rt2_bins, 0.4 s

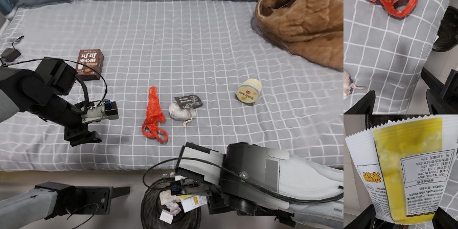R 47 -110 648, -12 -2 -99, 98 14 -12, 76. L 205 240 666, -3 -22 -98, -95 -29 9, 72. Camera 57 -3 1113, 41 1 -91, 0 -100 -1

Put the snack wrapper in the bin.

0 97 154 107 134 143 141 61 167 149 126 130 123 143 56
